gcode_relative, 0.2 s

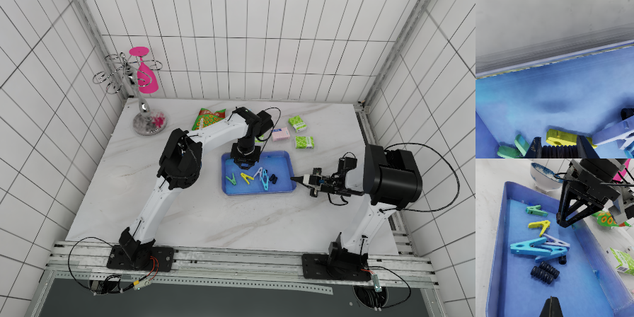R 285 -193 52, 26 95 -18, 88 -15 46, 0. L 343 -14 42, -1 1 -100, -12 -99 -1, 29. Camera -176 -15 833, 57 3 -82, 5 -100 -1

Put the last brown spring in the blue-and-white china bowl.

T2 G91 G1 X0.7 Y0.5 Z0.6 A0.0 B0.0 C0.0 S25.9
